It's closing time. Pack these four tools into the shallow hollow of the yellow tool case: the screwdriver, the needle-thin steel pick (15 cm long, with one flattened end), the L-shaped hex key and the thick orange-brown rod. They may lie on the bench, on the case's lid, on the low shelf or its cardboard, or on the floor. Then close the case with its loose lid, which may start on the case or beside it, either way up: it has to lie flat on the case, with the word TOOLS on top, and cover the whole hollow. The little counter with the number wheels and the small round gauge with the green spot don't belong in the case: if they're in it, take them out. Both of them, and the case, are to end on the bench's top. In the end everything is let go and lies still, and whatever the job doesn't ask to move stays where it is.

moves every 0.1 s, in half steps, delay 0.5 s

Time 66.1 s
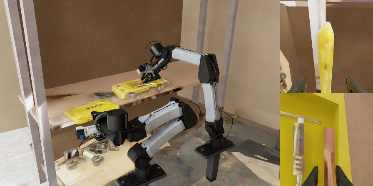C522 R502618587434574513455448573029 L448622481438500579499400499061

R511454491
R500440500
R509430511500510506506
R528424512497520510506
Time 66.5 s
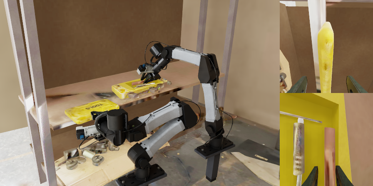C522 R502618587434574513455448573029 L448622481438500579499400499061

R570428511490544512509
R606430515484566514506
R641432508479584517509
R651438503478592519506
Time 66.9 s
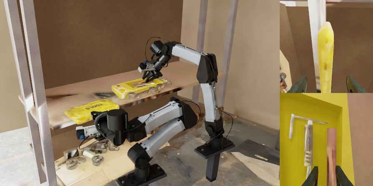C522 R504614584438578508452454575030 L448622481438500579499400499061

R651452501476596520509
R648460504478598521506
R646464504479600523509
R647464502483600524507
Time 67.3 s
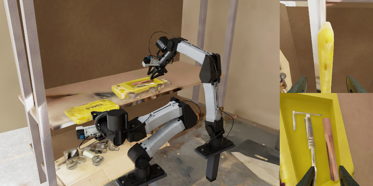C522 R515608585439578515469459586041 L448622481438500579499400499061

R646468497485600525506
R647472496487600525500
R643478493489600526500
R641480492490598526500
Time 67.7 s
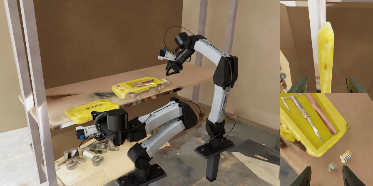C522 R539602584443575533514469594052 L448622481438500579499400499061

R632484487491594524500
R624486487493588525500
R603488487496576522500
R589488488499566518500
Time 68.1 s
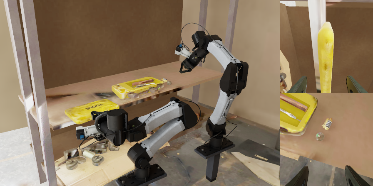C522 R562598583456573553561480577059 L448622481438500579499400499061

R566488487501550513500
R551488489502540509500
R534488491501526504500
R525490492501518502500
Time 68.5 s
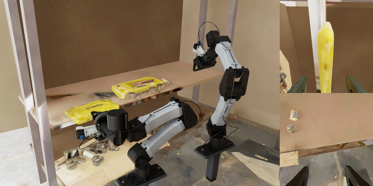C522 R582597582476572565590493542059 L448622481438500579499400499061

R519488493504514501500
R516486494504512501500
R514486494504512501500
R514486494504510499500
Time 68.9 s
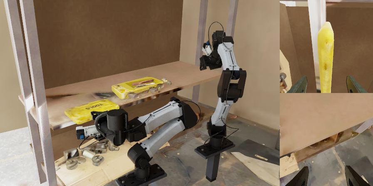C522 R590597581486572568598499521059 L448622481438500579499400499061

R514486494504510499500
R514486496504510499500
R514486494504510499500
R514486494504510499500
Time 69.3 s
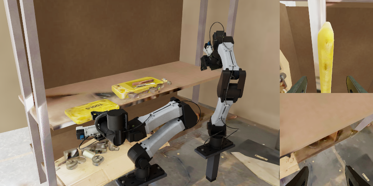C522 R591597581487572568598500519059 L448622481438500579499400499061

R514486496504510499500
R514486496504510499500
R514486496504508499500
R514486496504508499500 L490500512
R512486495504508499500 L481500524
R512486495504508499500 L471500529
R512486495504508499500 L461500527500492500500
R512486495504508499500 L462500518501490498500
R514486496504508499500 L466498511500488500500
R512486495504508499500 L475496501500488500500
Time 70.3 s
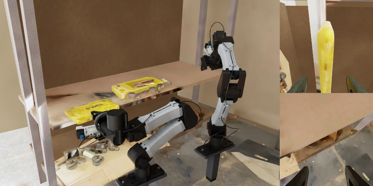C522 R592597581487572568598500518059 L448622482440500580499400499061

R510486494504506499500 L482494497499492502500
R507486496506504500500 L488494497499494502460
R505486495506504500500 L492494500499498502460
R505486495504504499500 L496492501499498502461
